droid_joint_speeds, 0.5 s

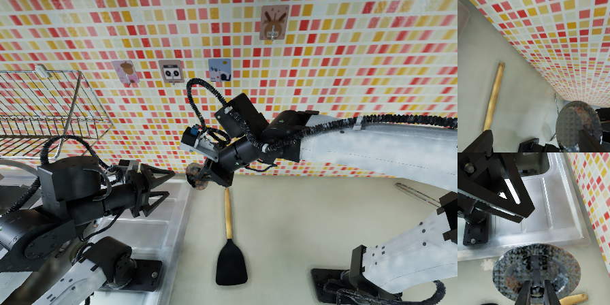R joints 58 89 78 -34 -19 -15, 181 89 240, 7 74 -67, 99 -13 -4, 12. L joints -18 18 31 -40 23 -71, 167 186 213, 66 -62 -43, 22 -38 90, 75. Camera -80 -4 565, 73 6 -68, 5 -100 -3

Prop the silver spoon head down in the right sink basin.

[0.03, 0.50, 0.48, -0.43, 0.17, -0.08, 1.00, 0.78, 0.11, 0.00, -0.37, 0.17, 0.89, 0.24]
